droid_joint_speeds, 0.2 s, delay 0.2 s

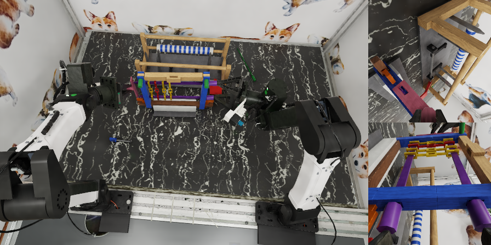R joints 16 121 50 69 -66 -90, 390 -60 132, 20 98 -1, 2 1 100, 84. L joints 6 80 46 -13 34 -87, 367 258 145, 63 -47 -61, 71 5 70, 14. Camera -33 35 801, 40 3 -92, 8 -100 1

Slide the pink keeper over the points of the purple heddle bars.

[0.00, 0.00, 0.00, 0.00, 0.00, 0.00, 0.06, 0.01, 0.00, 0.00, 0.00, 0.01, 0.01, 1.00]
